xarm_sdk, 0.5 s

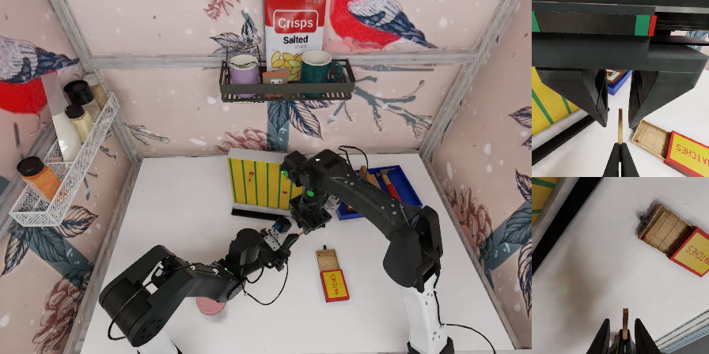R 323 -44 148, -5 8 -100, -83 -56 0, 23. L 300 -16 136, 55 -80 -25, -82 -57 1, 4. Camera -121 64 888, 65 0 -76, -2 -100 -1
right.set_servo_cartesian([322.5, -44.4, 148.2, -179.8, 5.1, -55.8])
right.set_gripper_position(208)
left.set_servo_cartesian([300.0, -16.4, 136.5, 178.5, -75.8, -53.8])
left.set_gripper_position(31)

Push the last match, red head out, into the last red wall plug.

right.set_servo_cartesian([322.1, -60.2, 170.0, -180.2, 2.8, -55.5])
right.set_gripper_position(209)
left.set_servo_cartesian([300.1, -16.4, 136.5, 178.6, -75.7, -54.0])
left.set_gripper_position(0)
